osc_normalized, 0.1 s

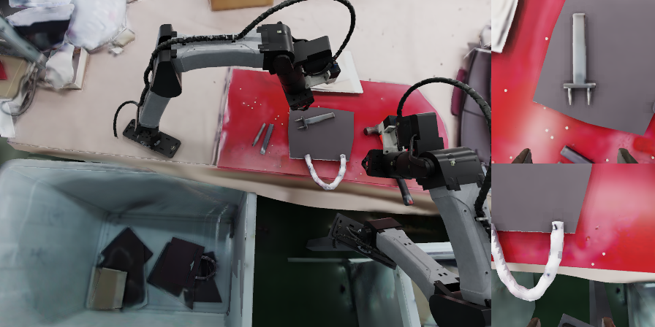R 155 -275 158, 26 20 -94, 39 -92 -9, 40. L 254 -31 157, 24 -29 -93, -75 -66 1, 56. Camera -188 -77 826, 28 15 -95, 44 -90 -1

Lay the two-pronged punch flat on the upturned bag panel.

[0.000, 0.000, 0.000, 0.000, 0.000, 0.000, 0.14, 0.000, 0.000, 0.000, 0.000, 0.000, 0.000, -0.21]
